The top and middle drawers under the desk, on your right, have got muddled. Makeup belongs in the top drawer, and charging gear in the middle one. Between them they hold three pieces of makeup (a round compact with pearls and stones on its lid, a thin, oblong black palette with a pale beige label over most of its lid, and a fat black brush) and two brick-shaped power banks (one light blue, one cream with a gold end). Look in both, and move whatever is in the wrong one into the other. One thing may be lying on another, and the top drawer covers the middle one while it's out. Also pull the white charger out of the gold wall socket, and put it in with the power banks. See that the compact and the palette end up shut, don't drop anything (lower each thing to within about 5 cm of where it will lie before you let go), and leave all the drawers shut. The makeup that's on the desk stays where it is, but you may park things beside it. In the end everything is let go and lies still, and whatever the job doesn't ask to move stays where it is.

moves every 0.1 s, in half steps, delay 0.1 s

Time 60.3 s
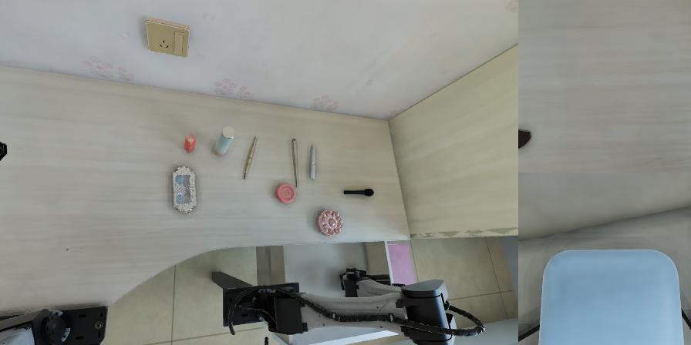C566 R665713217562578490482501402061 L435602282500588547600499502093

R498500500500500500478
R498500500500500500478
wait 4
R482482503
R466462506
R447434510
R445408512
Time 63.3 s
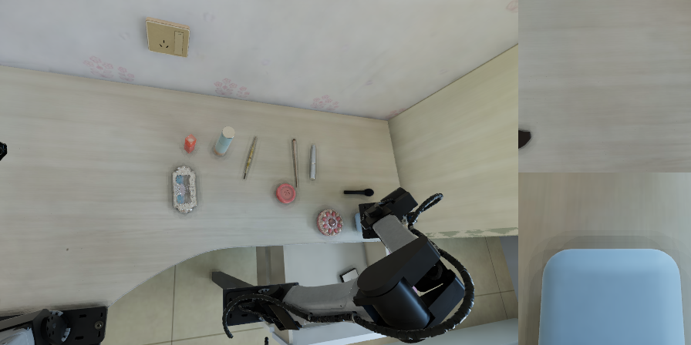C566 R655673270561579504505501400061 L435602282500588547600499502093

R507498492498506494490
R505498492496506496490
R503498492496506498490
R502498494496506498490
R502498494
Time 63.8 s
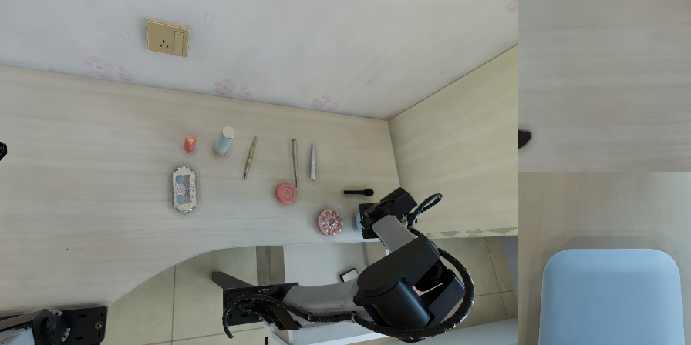C566 R656673270563578503504501400061 L435602282500588547600499502093

R502500494
R502500496
hold
R500500498498500500533
R500500498498500500533
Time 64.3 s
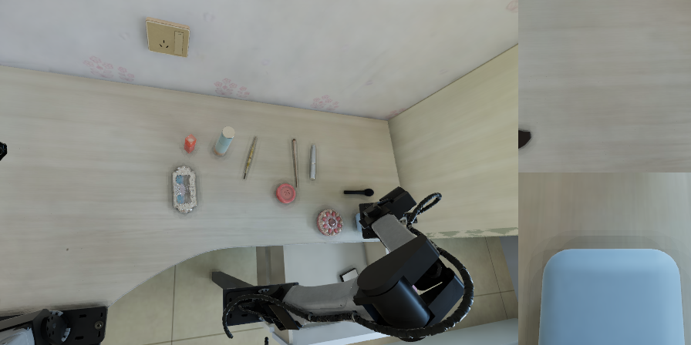C566 R656673270564577501502500400064 L435602282500588547600499502093

R500498500500498502526
R498494506
R497494508
R497494510504496502500
R499494510504496500500
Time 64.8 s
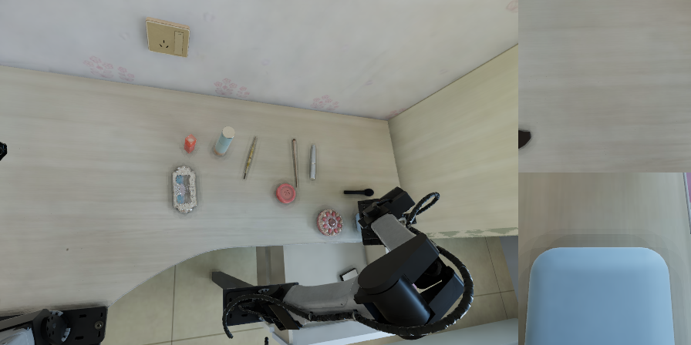C566 R656674269563577499501498400093 L435602282500588547600499502093

R499468510504496500500
R499444508
R502416506
R502400504
R474398500503498508500
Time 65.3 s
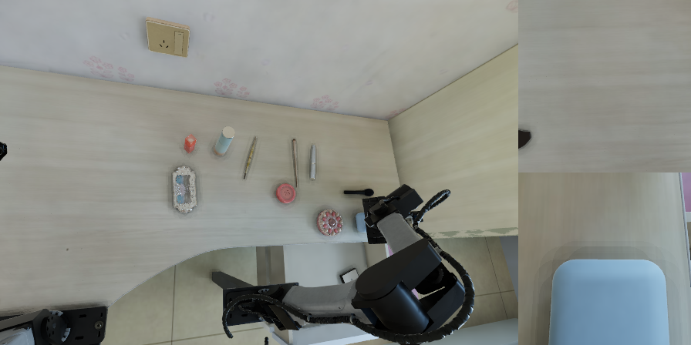C566 R656667270563577501502499400093 L435602282500588547600499502093

R446404494499498520500
R393438489497500540500
R350470490496500554500
R317502486495502568500
R307514479493504574500
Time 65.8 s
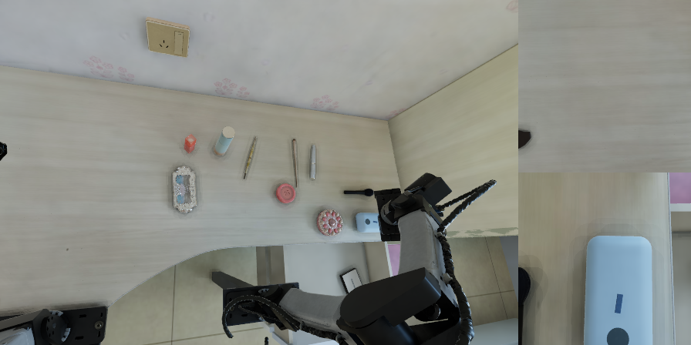C566 R645650272553585503504501400093 L435602282500588547600499502093

R321526478495506572500
R337536479496508566500
R385556482497508548500
R425576483498506532500
R457560483499506520500
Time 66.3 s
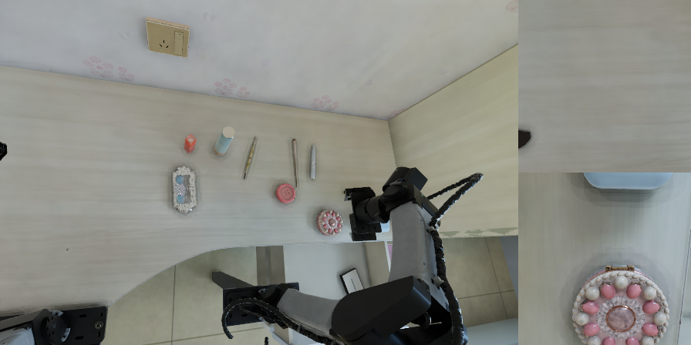C566 R618656271520598501504500400093 L435602282500588547600499502093

R476538492499504510500
R492518501502504504500
R492516497500504504500
R488516493498504506500
R487516491498504506500
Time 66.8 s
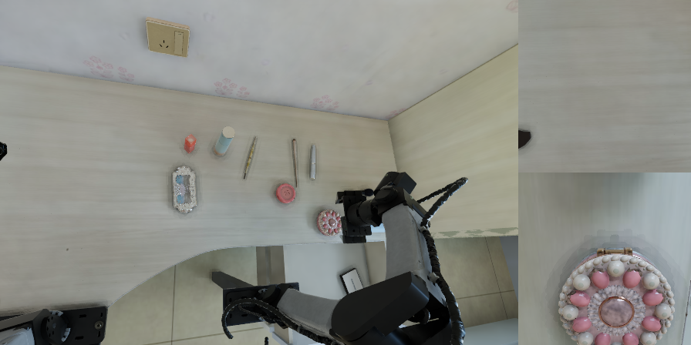C566 R616660270516599502503501400093 L435602282500588547600499502093

R489516491496504506500
R490512493498502506500
R496506496
hold
hold
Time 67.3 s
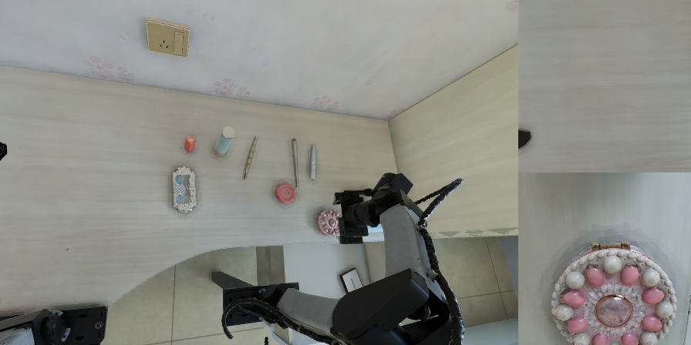C566 R614662269514599501502501400093 L435602282500588547600499502093

hold
hold
R500510498
R502518498
R504526498
R508528501
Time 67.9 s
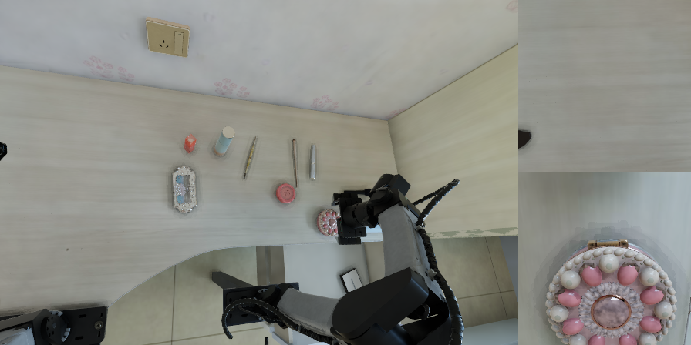C566 R614664269513599500502500400093 L435602282500588547600499502093

R512528503
R512526503
R514526505
R512524505
R512524505
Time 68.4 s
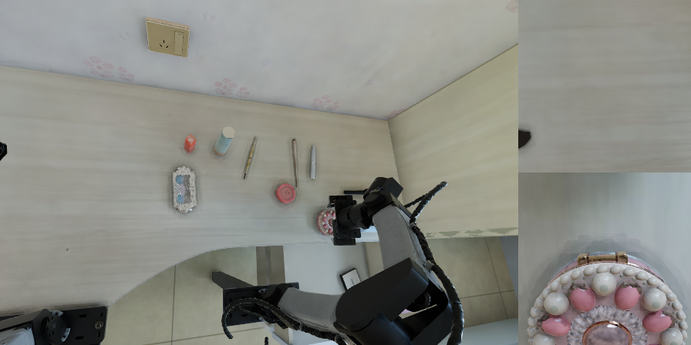C566 R614670268512599500501500400093 L435602282500588547600499502093

R512524505
R512526503
R512526503
R510518503
R510508505
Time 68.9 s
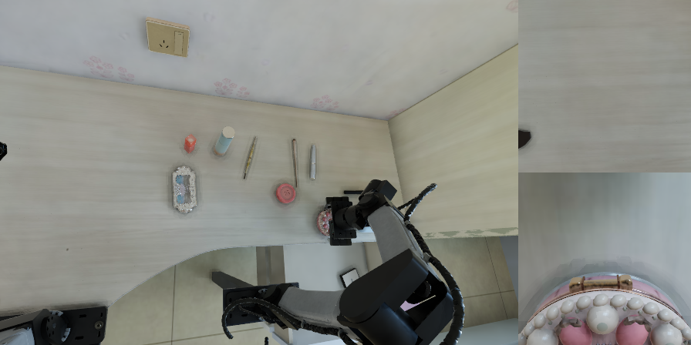C566 R615675268512599500501500400093 L435602282500588547600499502093

R510500505
R508500503
R506500502
R506500500
R504500500
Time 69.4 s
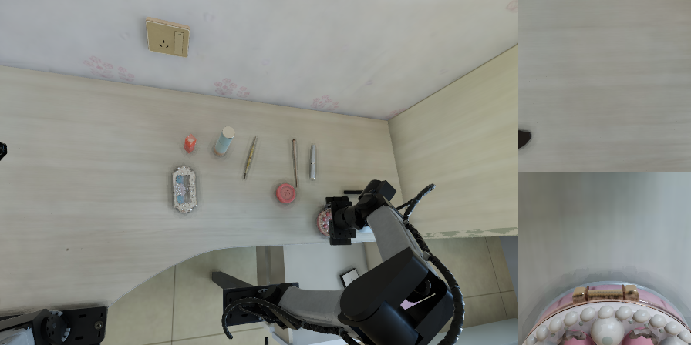C566 R615675269513599501501500400093 L435602282500588547600499502093

R504500500
hold
hold
hold
hold
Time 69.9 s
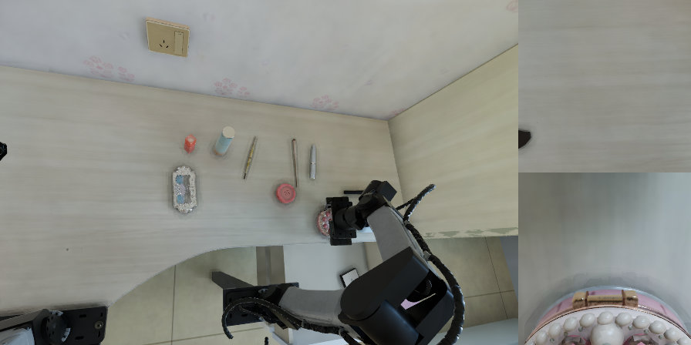C566 R616675269513599501502500400093 L435602282500588547600499502093

R502498502500500498463
R502498502500500498463
R502498502500500498477
R500498500500500498477
R500498500500500498477
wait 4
R496470498
R492442497
R488392493
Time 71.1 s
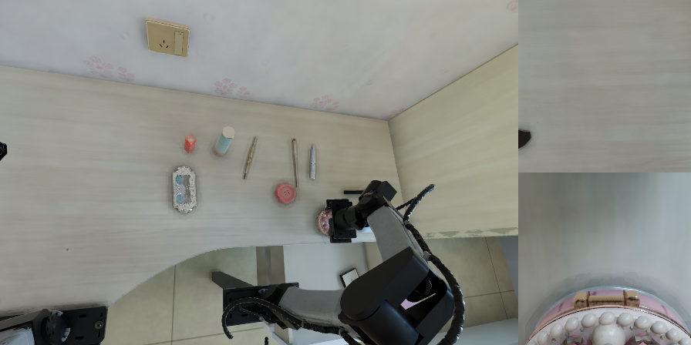C566 R615675268512599500502500400080 L435602282500588547600499502093

R486350493
R490384443
R488444385
R487524341489500507490
R489570337489498509490
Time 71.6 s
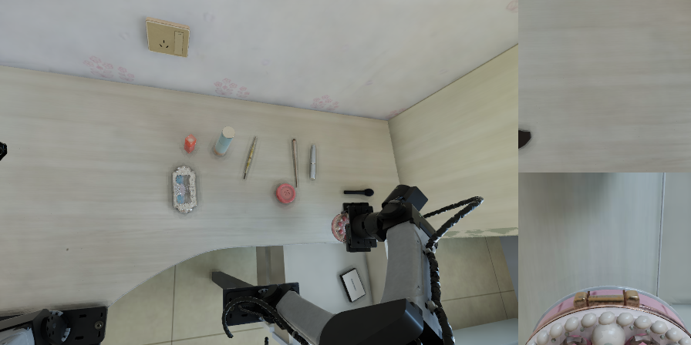C566 R616657259517598503499504400080 L435602282500588547600499502093

R497592365496490506490
R512596389504486498490
R526600406509482493490
R536604414511482489490
R539614420509480487490
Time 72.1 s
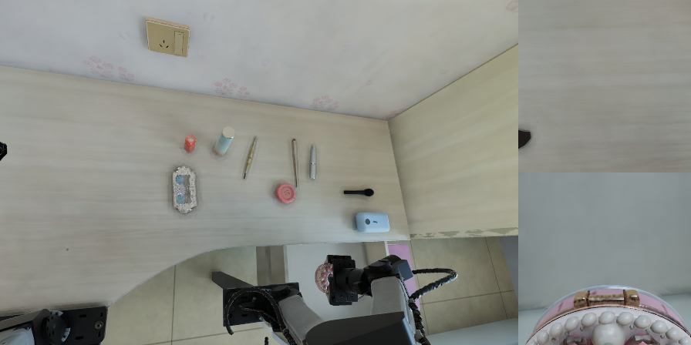C566 R611678227507600496493496400080 L435602282500588547600499502093

R541622423509480487490
R546624439509480483490
R552624449507480478490
R556608476506482476490
R557592494506484474490
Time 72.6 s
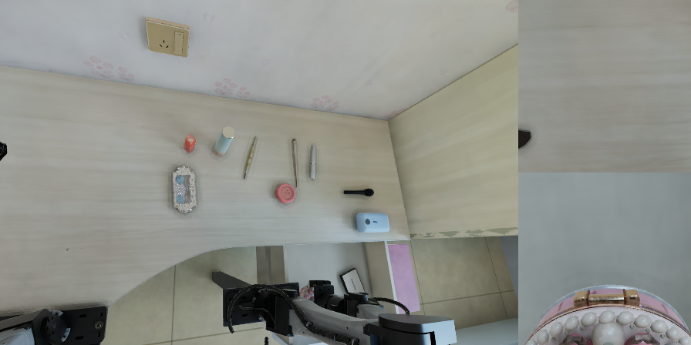C566 R610705210503600498496498400080 L435602282500588547600499502093

R556562504504488474490
R548544505505492478490
R540522507505494482490
R530510508505496488490
R524502508505498490490
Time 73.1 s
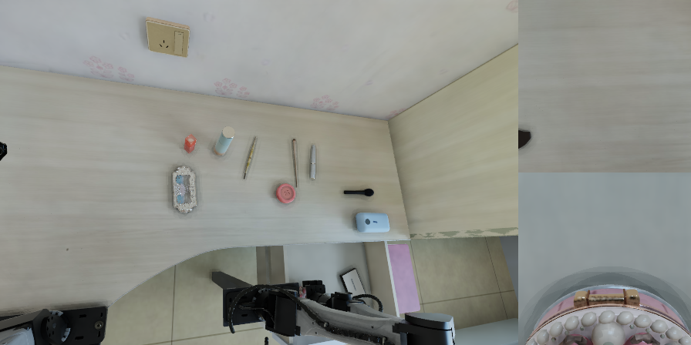C566 R614717209509600498501498400080 L435602282500588547600499502093

R518502507506498494490
R512502507506498496490
R507502509506498498490
R505502508
R502502506
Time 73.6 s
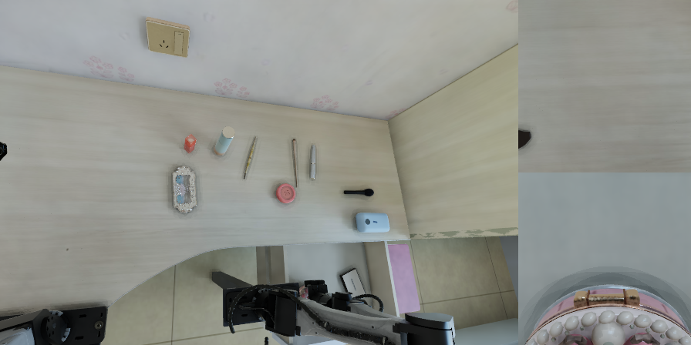C566 R616717210513599499501499400080 L435602282500588547600499502093

hold
hold
hold
hold
hold
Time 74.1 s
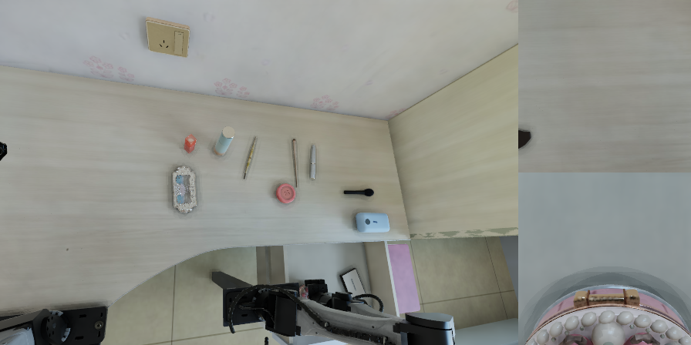C566 R616717210513599501502501400080 L435602282500588547600499502093

R500500498500500500514
R500500498500500500514
R500500498500500500513
hold
hold
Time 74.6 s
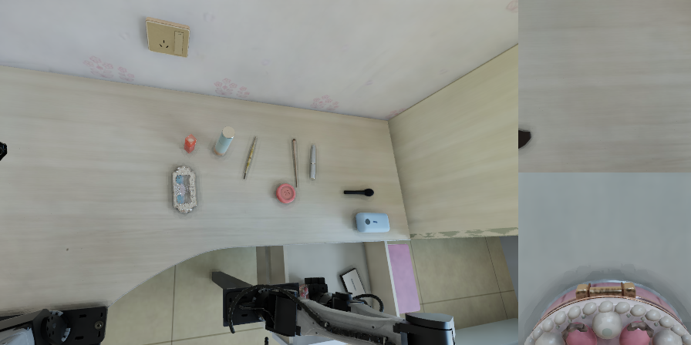C566 R617717210513599501502501400093 L435602282500588547600499502093

hold
R498476500
R498450500
R500422500
R496406502
R485392515500500506500
R476382528501500512500
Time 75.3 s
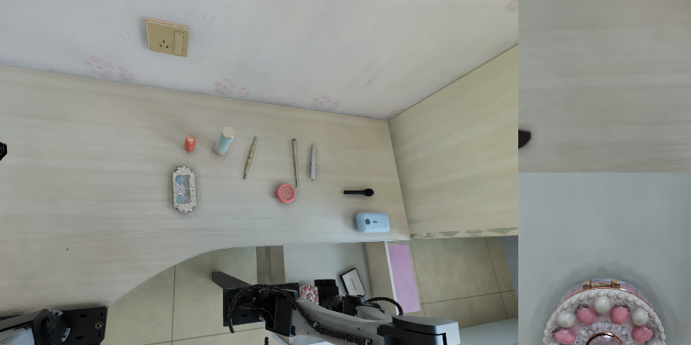C566 R621704210519598500502500400093 L435602282500588547600499502093

R484372555501500514500
R491372574501502514500
R490382592499506518500
R486392595499510520500
R491404600495514518500
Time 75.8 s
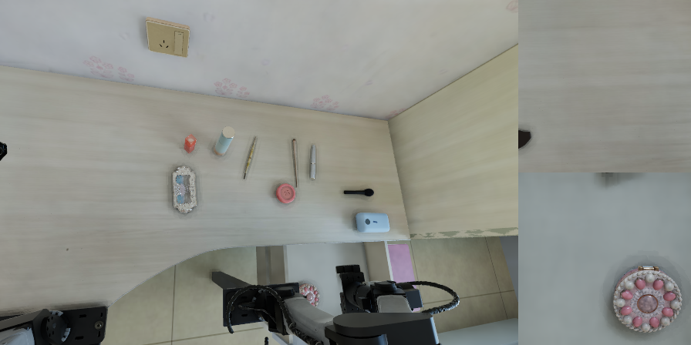C566 R626679225519598504508503400093 L435602282500588547600499502093

R499410602495516514500
R509422609493518510500
R515438611491518509500
R518454615489518509500
R524460618491516507500
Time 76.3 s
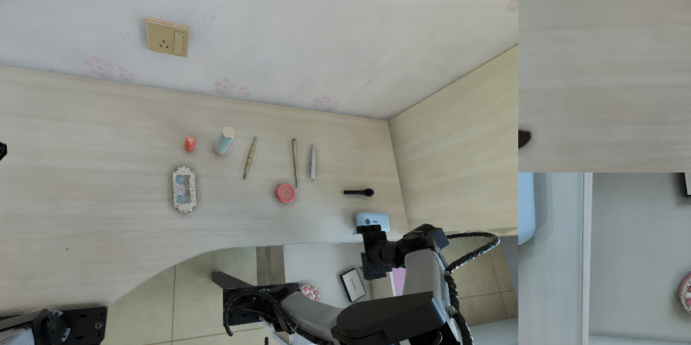C566 R632663252515599506509504400093 L435602282500588547600499502093

R528464620492516503500
R530464620492514501500
R532464622490514501500
R532464622490512501500
R525470600490512501500
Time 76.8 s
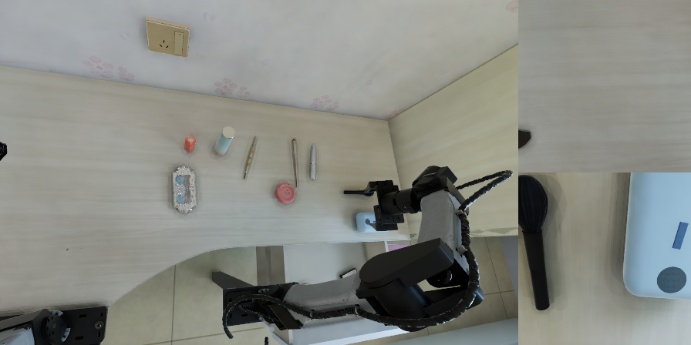C566 R641656282514599506506505400093 L435602282500588547600499502093

R515476575488510503500
R498486528486510503500
R492492499486508503500
R485498479486506503500
R491496483490506499500
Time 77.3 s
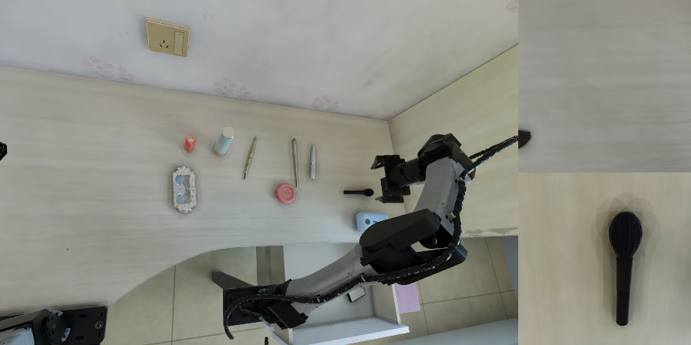C566 R645653297513599505504505400093 L435602282500588547600499502093

R497496490492504497500
R499496492492504495500
R498496494494502498500
R500496498
hold
